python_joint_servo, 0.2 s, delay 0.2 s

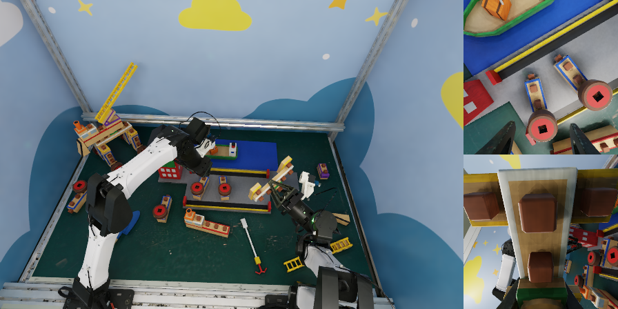R joints -8 69 14 73 -55 92, 294 -209 244, 66 73 17, 28 -3 -96, 31. L joints -33 126 122 -67 4 -3, 415 26 141, 23 -23 -95, -51 -86 8, 57. Camera -115 -76 901, 62 -1 -78, 3 -100 3
right.servo_j([-0.134, 1.210, 0.237, 1.282, -0.963, 1.605])
right.gripper.move(0.031)
left.servo_j([-0.583, 2.193, 2.125, -1.177, 0.069, -0.058])
left.gripper.move(0.057)

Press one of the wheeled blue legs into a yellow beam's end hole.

right.servo_j([-0.128, 1.194, 0.271, 1.248, -0.977, 1.601])
right.gripper.move(0.000)
left.servo_j([-0.606, 2.320, 2.186, -1.210, -0.073, -0.305])
left.gripper.move(0.058)
